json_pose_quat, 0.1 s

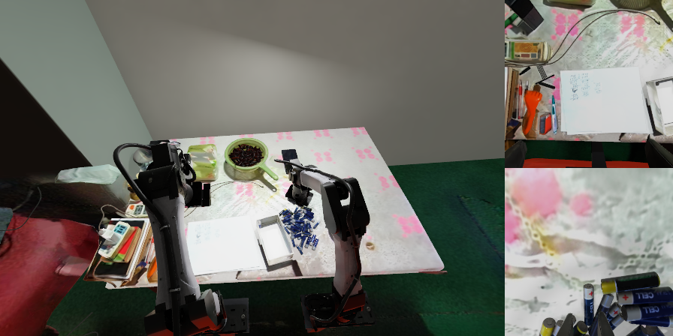R 409 -136 42, 12 -8 -99, -55 -84 0, 18. L 268 246 342, 44 1 -90, 1 -100 0, 92. Camera -110 64 904, 65 -1 -76, -5 -100 -3
{"right": {"position": [0.409, -0.136, 0.042], "rotation": [0.022, 0.956, -0.285, 0.067], "gripper": 0.018}, "left": {"position": [0.268, 0.246, 0.342], "rotation": [0.003, -0.974, -0.004, -0.228], "gripper": 0.092}}

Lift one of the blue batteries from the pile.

{"right": {"position": [0.412, -0.138, 0.026], "rotation": [0.021, 0.958, -0.276, 0.071], "gripper": 0.017}}
